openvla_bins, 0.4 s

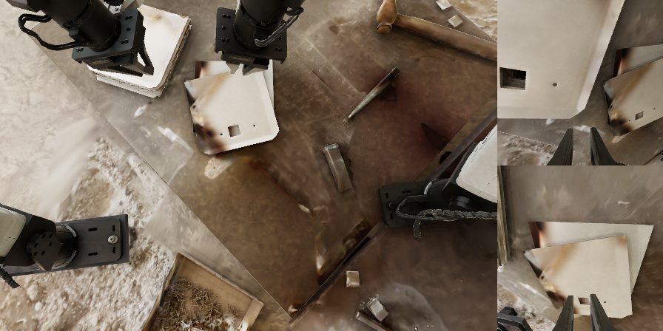R -16 -165 490, -24 23 94, 97 7 23, 16. L -176 -161 486, 28 24 93, 96 -3 -28, 17. Camera 516, -1 -21 -98

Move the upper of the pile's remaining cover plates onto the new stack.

158 143 125 128 122 102 42 162 159 121 128 123 103 43
